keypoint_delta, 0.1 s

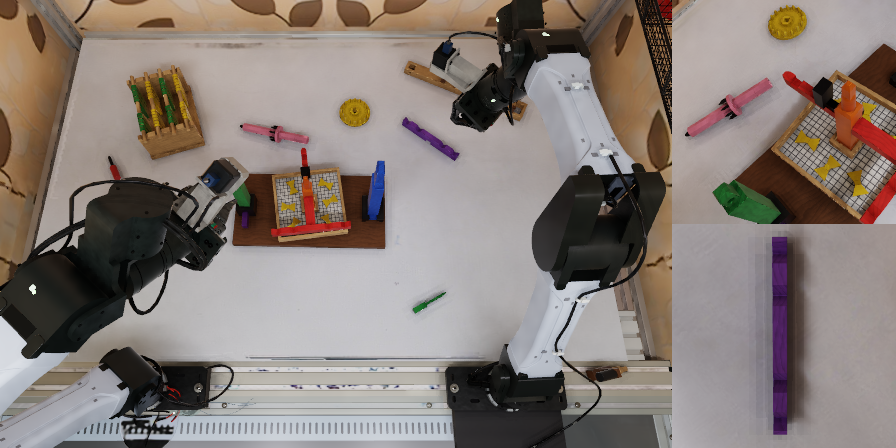R 224 718 459, -26 94 22, 64 0 77, 24. L -153 578 234, 41 61 68, 72 25 -65, 19. Camera 856, 0 94 33, 100 0 0

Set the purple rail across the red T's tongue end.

R497538501496501495501501502 L500500500497499503503501497
